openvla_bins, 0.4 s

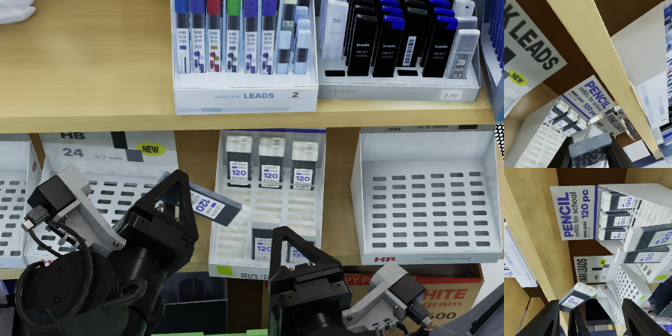R 33 91 679, -27 -68 68, 0 71 70, 62. L -83 22 680, 25 -74 62, 51 -44 -74, 32. Camera 717, 1 -67 -74

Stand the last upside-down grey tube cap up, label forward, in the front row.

129 121 128 123 100 157 176 142 132 137 125 130 130 76
